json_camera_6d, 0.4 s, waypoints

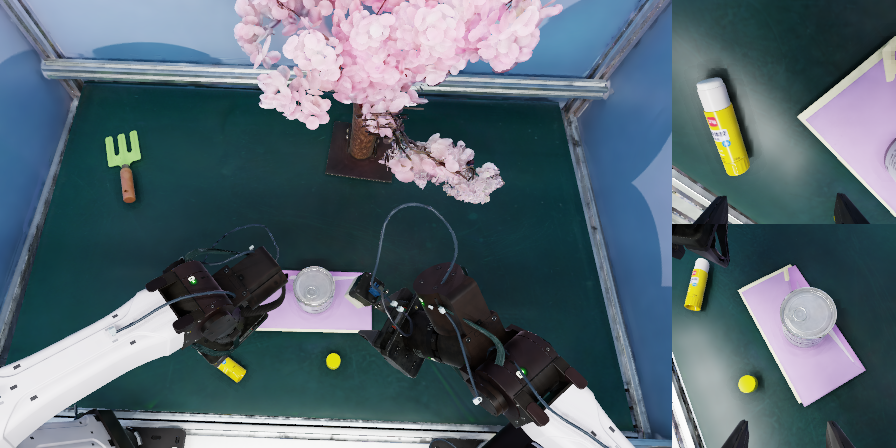R 57 142 659, -59 1 81, 51 -77 38, 44. L -164 172 730, -5 35 93, 69 -67 29, 59. Camera 843, 2 -41 -91
{"right": {"position": [0.057, 0.142, 0.659], "rotation": [-0.629, -0.637, -0.446, 0.510, -0.771, 0.382], "gripper": 0.044}, "left": {"position": [-0.164, 0.172, 0.730], "rotation": [-0.725, -0.657, 0.208, 0.687, -0.666, 0.290], "gripper": 0.059}}

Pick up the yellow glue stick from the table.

{"right": {"position": [0.053, 0.133, 0.656], "rotation": [-0.603, -0.639, -0.477, 0.528, -0.769, 0.362], "gripper": 0.044}, "left": {"position": [-0.181, 0.194, 0.733], "rotation": [-0.813, -0.540, 0.220, 0.582, -0.735, 0.348], "gripper": 0.058}}
